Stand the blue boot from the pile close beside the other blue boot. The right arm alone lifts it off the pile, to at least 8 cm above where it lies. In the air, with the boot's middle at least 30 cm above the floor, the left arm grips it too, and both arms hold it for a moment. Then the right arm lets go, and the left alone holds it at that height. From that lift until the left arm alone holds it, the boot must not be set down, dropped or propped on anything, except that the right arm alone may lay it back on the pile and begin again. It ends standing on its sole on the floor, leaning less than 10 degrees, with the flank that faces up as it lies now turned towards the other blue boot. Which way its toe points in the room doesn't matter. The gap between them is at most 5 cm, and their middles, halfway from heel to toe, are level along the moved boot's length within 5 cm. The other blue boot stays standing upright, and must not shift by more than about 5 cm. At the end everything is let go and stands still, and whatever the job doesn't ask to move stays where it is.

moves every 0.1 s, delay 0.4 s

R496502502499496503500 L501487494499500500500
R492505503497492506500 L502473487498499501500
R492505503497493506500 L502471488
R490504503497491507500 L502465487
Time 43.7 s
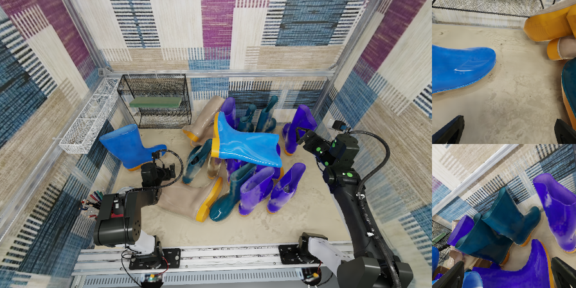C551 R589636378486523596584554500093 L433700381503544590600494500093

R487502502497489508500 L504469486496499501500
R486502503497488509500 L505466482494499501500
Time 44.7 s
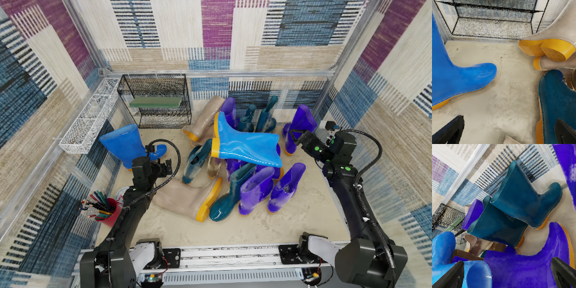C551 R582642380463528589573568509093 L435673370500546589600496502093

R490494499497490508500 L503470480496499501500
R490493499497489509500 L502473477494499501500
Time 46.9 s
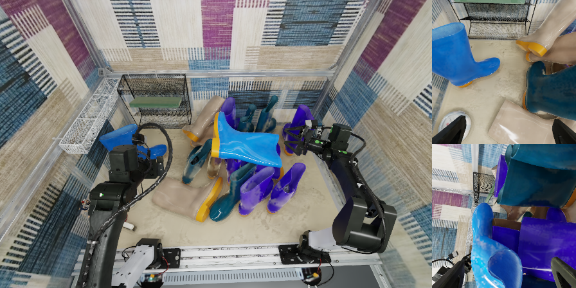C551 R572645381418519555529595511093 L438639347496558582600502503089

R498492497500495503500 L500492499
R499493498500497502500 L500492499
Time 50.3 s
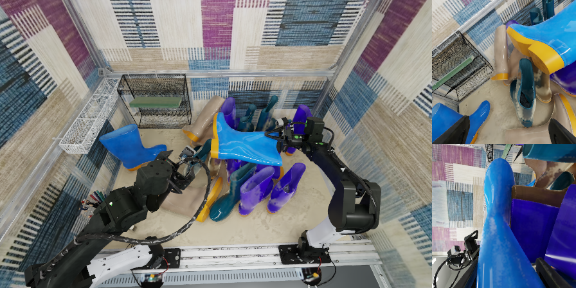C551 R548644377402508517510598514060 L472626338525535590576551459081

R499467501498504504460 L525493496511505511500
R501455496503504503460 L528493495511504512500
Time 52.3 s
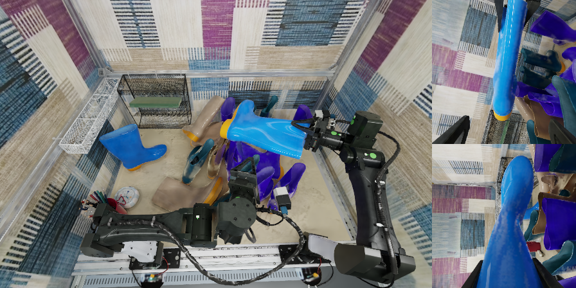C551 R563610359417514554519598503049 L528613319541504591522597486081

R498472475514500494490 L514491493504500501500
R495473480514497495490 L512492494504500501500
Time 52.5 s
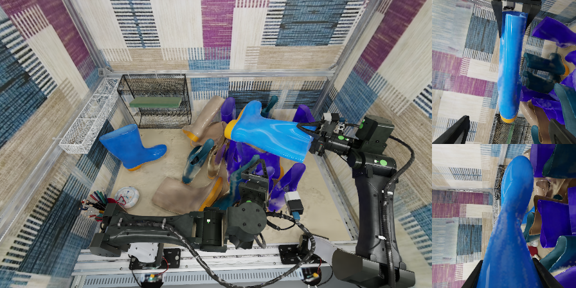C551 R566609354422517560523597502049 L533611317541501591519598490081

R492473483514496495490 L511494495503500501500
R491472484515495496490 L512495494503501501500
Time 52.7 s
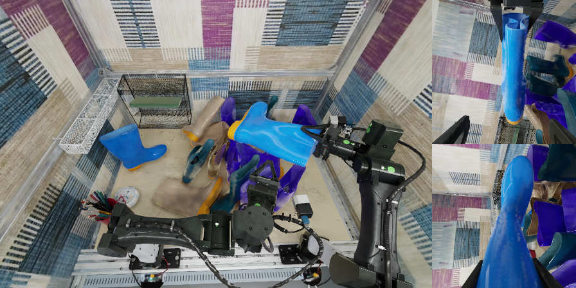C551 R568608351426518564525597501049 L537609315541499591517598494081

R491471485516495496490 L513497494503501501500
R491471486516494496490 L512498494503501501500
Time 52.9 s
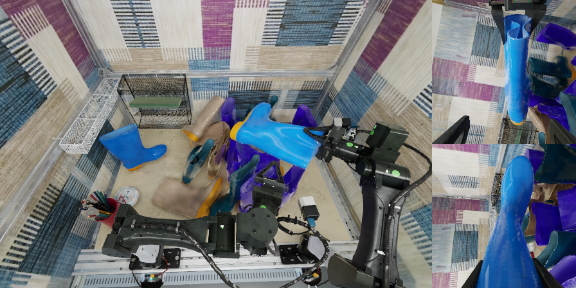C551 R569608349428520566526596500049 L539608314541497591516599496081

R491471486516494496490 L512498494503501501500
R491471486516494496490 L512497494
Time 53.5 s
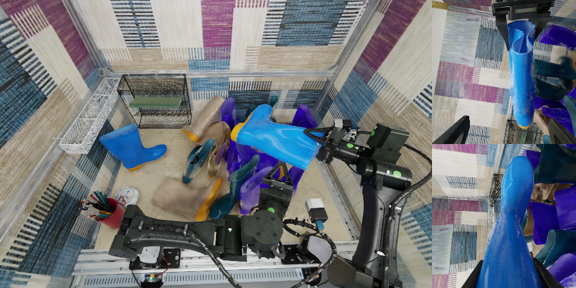C551 R569609349429521567527596499049 L543606313541495591514599500081

R491474488514494497490 L505502497
R492476489513494498490 L505502498
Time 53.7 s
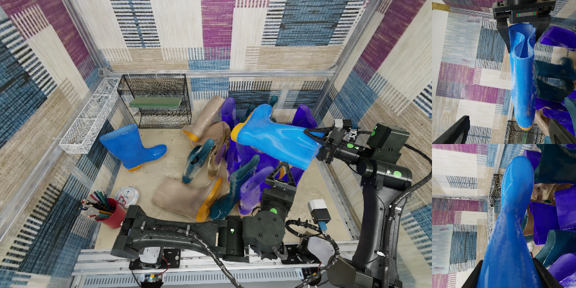C551 R569608349429521567528596500049 L544605312541494591514599500081

R492477489513494498490 L505502498
R492477489513494498490 L505502498
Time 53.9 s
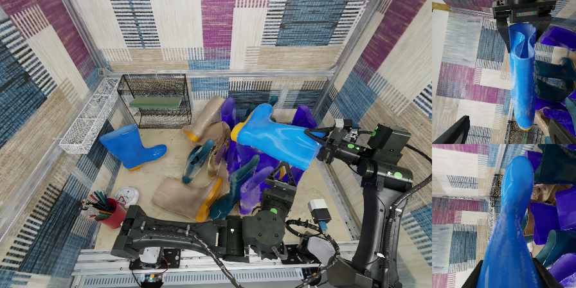C551 R569608348429520567528596501049 L544605312541494591514599500081

R491477489513494498490 L505502498
R491477489513494498490 L505502498
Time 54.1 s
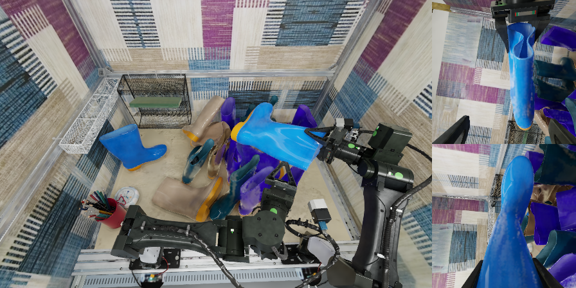C551 R569607348429520567528596501049 L544605312541494591514599500081

R491477489513494498490 L504502497
R492477490512494498490 L503501498
R492477490512494498490 L501500498
R492478491512494498490
R493480491511495498490
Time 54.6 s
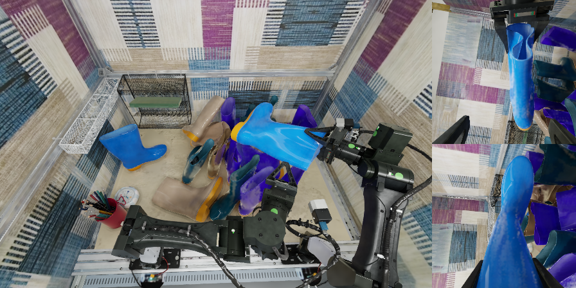C551 R569607348429520567529596501049 L544606312541494591514599500081

R493481492511495498490
R494481492511495498490
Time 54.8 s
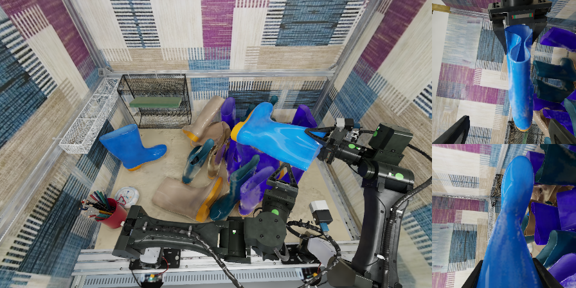C551 R569606348429520567529596502049 L545606312541494591514599501081

R494481493511495498490
R494482493510495498490
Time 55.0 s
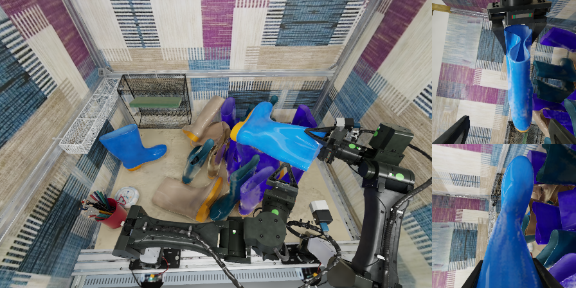C551 R568606347428519567529596503049 L545606312541494591514599501081

R494482493510496498490
R494482493510496498490
R494482493510496498490
R495482494510496498490
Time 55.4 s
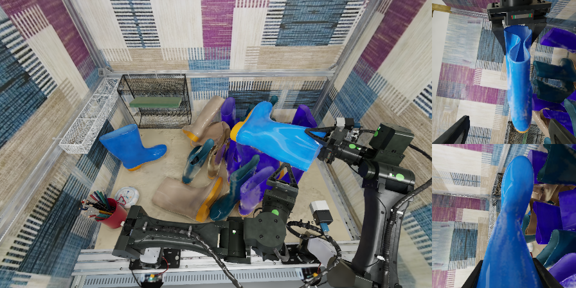C551 R568606347428519567529596504049 L545606312541494591514599501081

R495482494510496498490
R495483494510496498490
R495485494509496498490
R496486495508497498490
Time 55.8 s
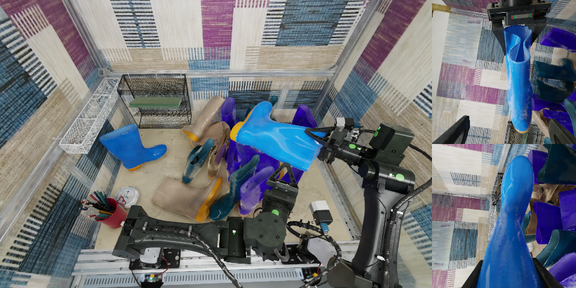C551 R568606347428519567529596504049 L545606312541494591514599501081

R496487496507497499490
R496487496507497499490
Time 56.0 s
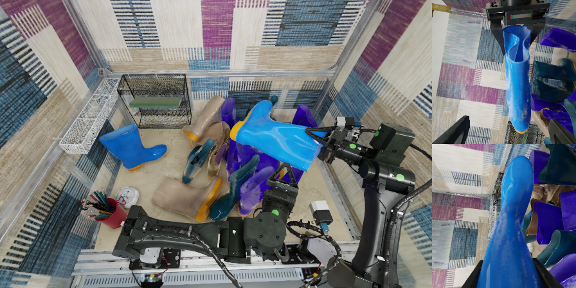C551 R568605347428518567529596506049 L545606312541493591514599501081

R496487496507497499490
R497488496507497499490
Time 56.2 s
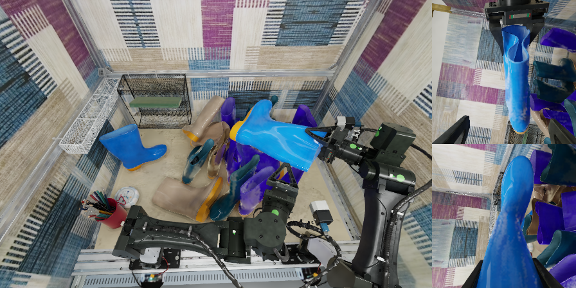C551 R568604346427517567529595507049 L545606312541494591514599501081

R497488496507497499490
R496489496507497498490
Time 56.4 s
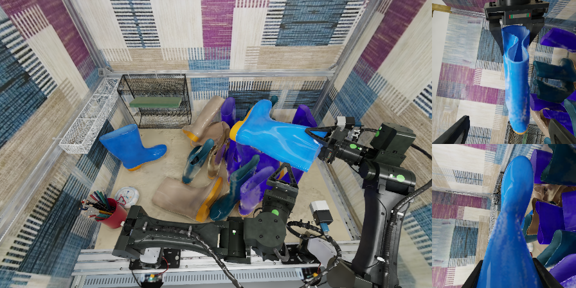C551 R568604346427517566529595507049 L545606312541493591514599501081

R497489496506498498490
R497489497506498499490
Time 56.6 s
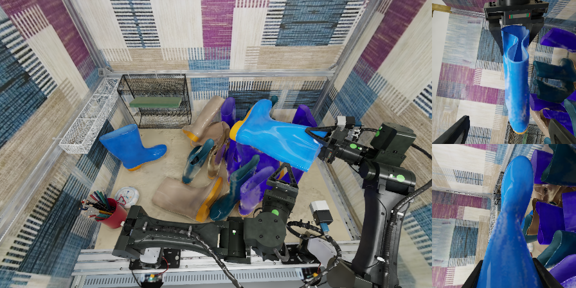C551 R568604346427517566529595507049 L545606312541494591514599501081

R498489497506498499490
R497490497506498499490
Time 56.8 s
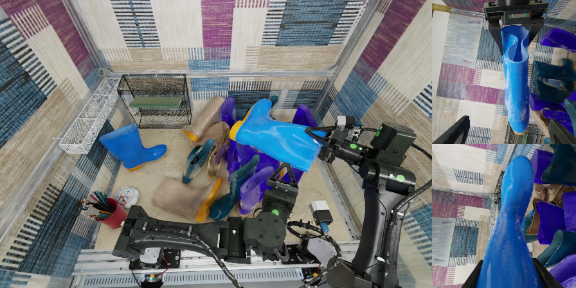C551 R567604346427517566529595508049 L545606312541494591514599501081

R497490497506498499490
R497490497506498499490
R498491497505498499490
R498491498505498499490
R498491498505498499490
R498491498505498499490
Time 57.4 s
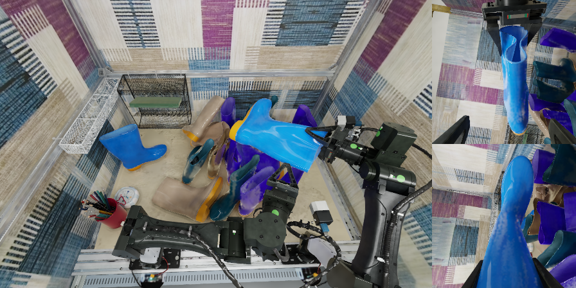C551 R567603346427516566529595509049 L545606312542494591514599501081

R498491498505498499490
R498491498505498499490
R498491498505498499490
R498492498505498499490
R498493498504499499490
R499495499503499499490
R500497499
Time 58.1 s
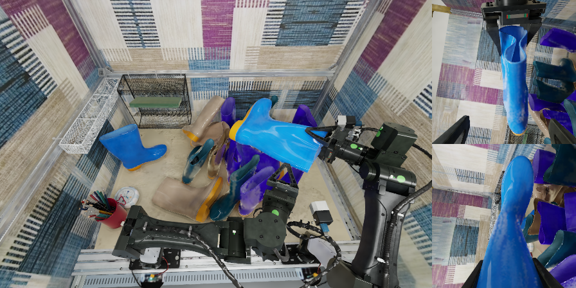C551 R567603346427516566529595509049 L545606312542494591514599501081

R500498499
R500499500
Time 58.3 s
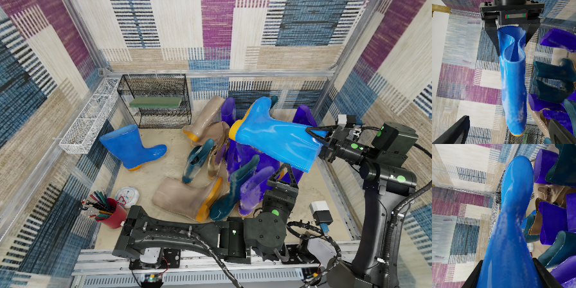C551 R567602346426515566529595511049 L545606312542494591514599501081

hold
hold
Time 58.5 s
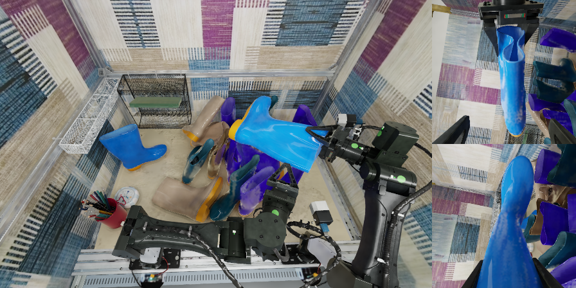C551 R567602345426514565529595513049 L545606312542494591514599501081

hold
L508498513499500500500
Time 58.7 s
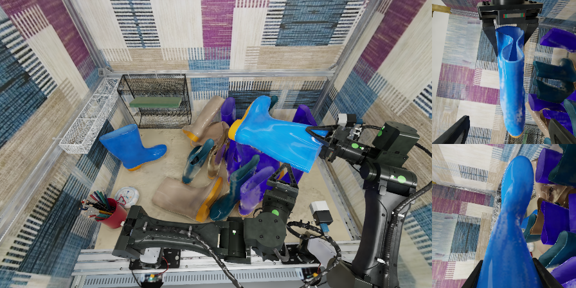C551 R566601345425514565529595513049 L545606312542494591514599501081

L517497525498499500500
L519496527
L523498529497497500500
L523502524497496501500
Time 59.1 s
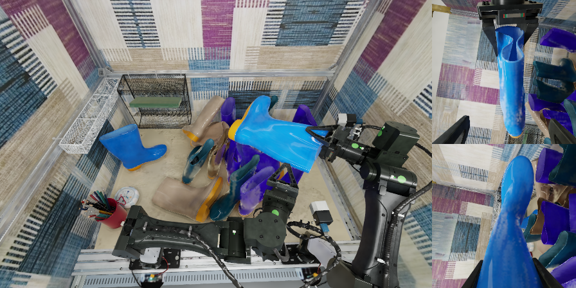C551 R566601345425514565529595513049 L545606312542494591514599501081

L523501522498496501500
L519503519498496501500
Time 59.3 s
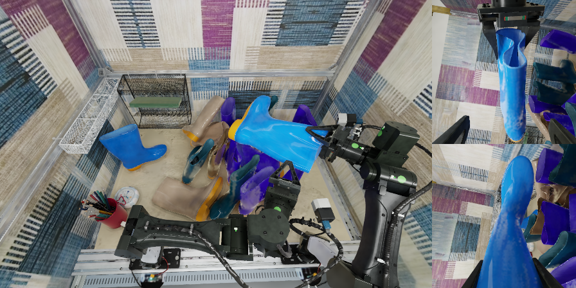C551 R566601345425514565529595513049 L547605315542494591514599500081

L514503517498496501483
L511501516498496500483
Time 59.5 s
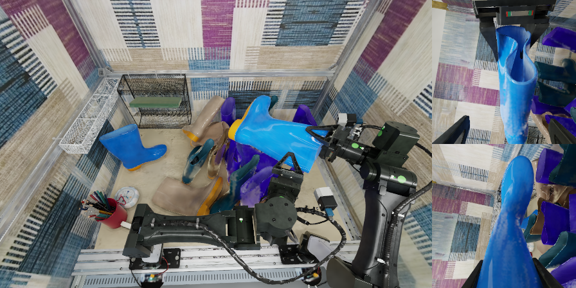C551 R566601345425514565529595514049 L550604320539495592515599500081

L509501513499496500491
L508502512499496500500
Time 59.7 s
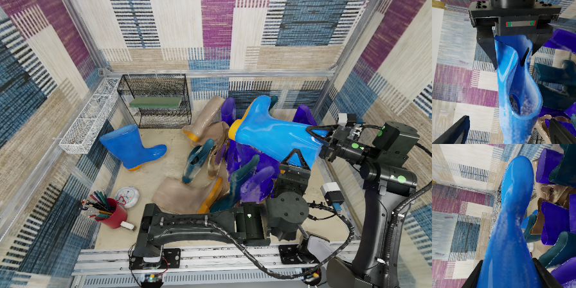C551 R566601345425514565529595514049 L554604322538495592514599499081

L507503512499496500500
L507502512499496500500
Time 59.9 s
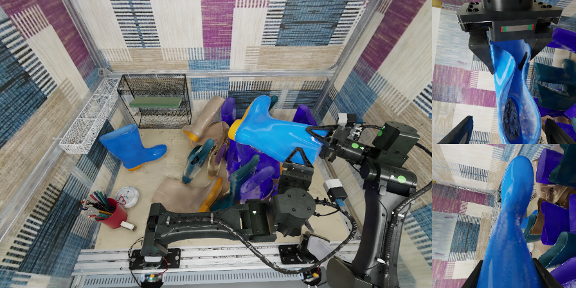C551 R566601345425514565530595514049 L556604324537496593514599499069

L506501513499496500500
L504501511499496500500
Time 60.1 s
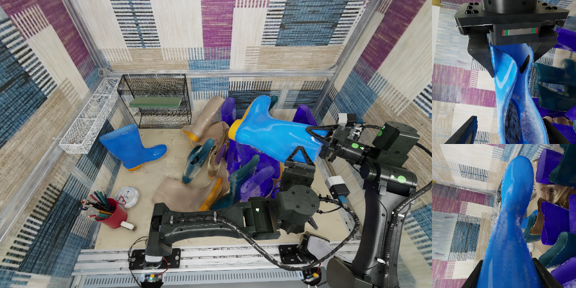C551 R567601345425514565530595514049 L557604325536496593514599499065

L502502509499497500500
L501503506499497500500
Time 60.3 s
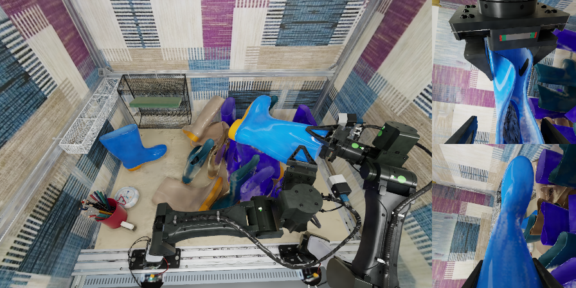C551 R567601345425514565530594514049 L559604326535496594514599499065

L500503506499497500500
L500502506499497500500
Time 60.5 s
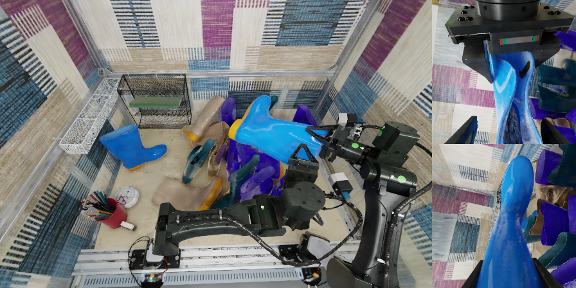C551 R567601345426514565530594514049 L560604327534496594514599499065

L500502506499497500500
L500502506499497499500
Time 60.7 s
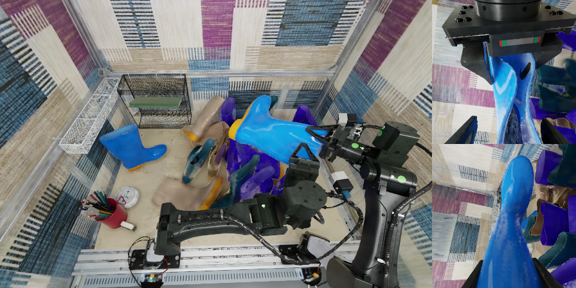C551 R567601345426514565530594514049 L560604328534497594514599499065

L500502506499497499500
L500503506499497499500
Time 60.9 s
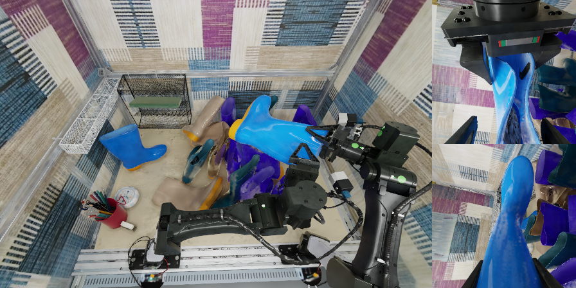C551 R567601345426514565530594514049 L560604328534497594513599499065

L500502506499497499500
L500502506499497499500
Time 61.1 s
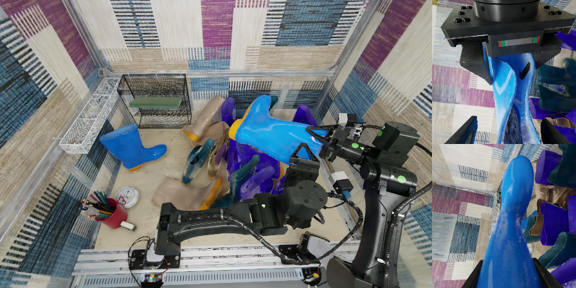C551 R567601345426514565530594514049 L560604328534497594513599499065

L500502506499497500500
L500503506
L500502506499497499500
L500503506499497499500
L500503506499497499500
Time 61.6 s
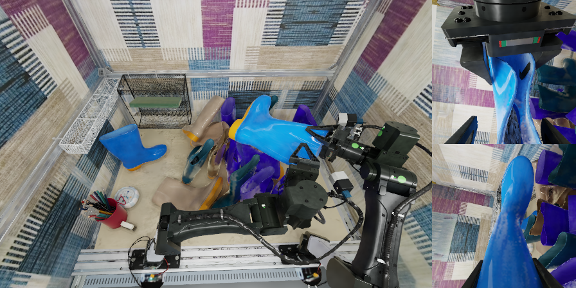C551 R567601345426514565530594514049 L560604328534497594513599498065

L500503506499497499460
L500503506499497500460
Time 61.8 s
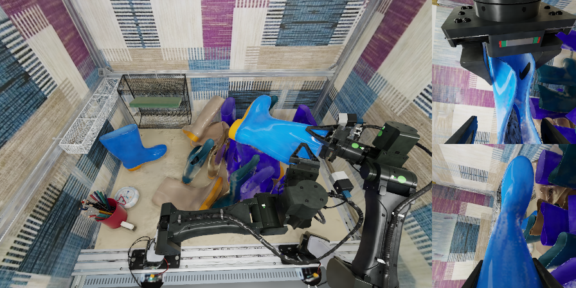C551 R567601345426514565530594514049 L560604328534497594513599498065

L500503506499497500460
R500501500499500500460 L499500506500497498472
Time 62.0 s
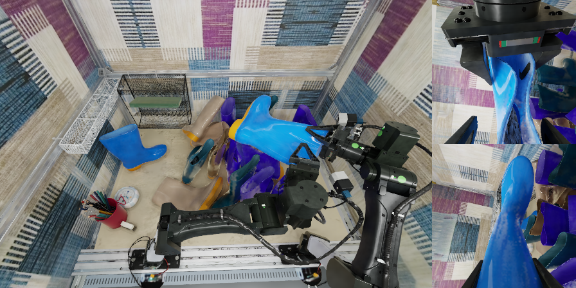C551 R567601345426514565530594514049 L560604328534497594513599498065

R500501500499500500460 L499500506500497499473
R500501500499500500460 L499500506500497499473
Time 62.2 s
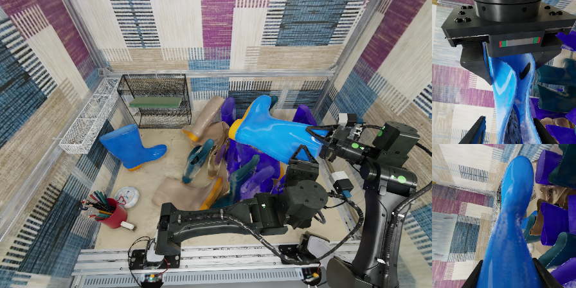C551 R567601345426514566530594514048 L560604328534497594513599498038

L499500506500497499473
L499500506500497499490
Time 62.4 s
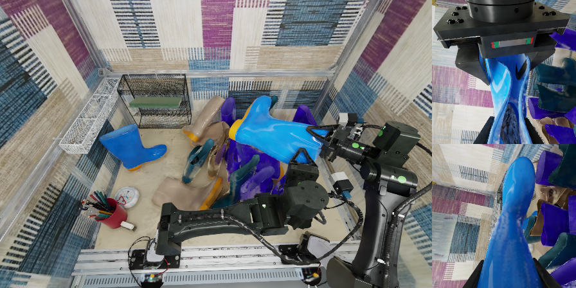C551 R567601345426514566530594514047 L560604328534498594513599498028

L499500506500497499490
L499500506500497499490
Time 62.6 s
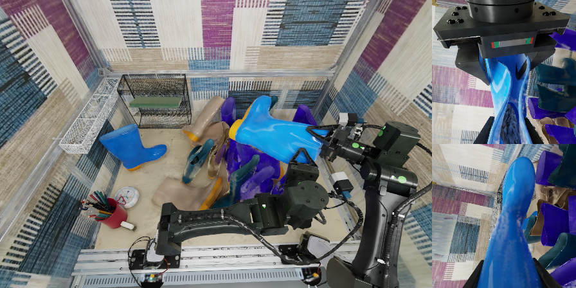C551 R567601345426514566530594514047 L560604328534498594513599498028

L499500505
R499502500 L499500505
L499500505
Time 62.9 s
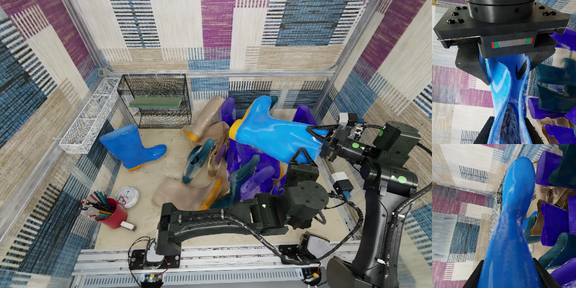C551 R567601345426514566530594514047 L560604328534497594513599498028

R501505501497501501490 L497496504
R502508502496502501490 L496493504501499499490
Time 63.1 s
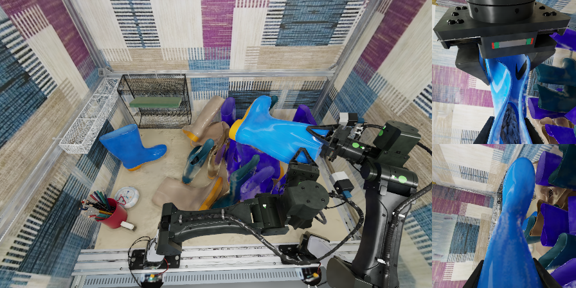C551 R567601345426514566530594514047 L561604328533497594513599498028

R504513504493503502490 L493487504
R505518506491503502490 L491482504502499498490
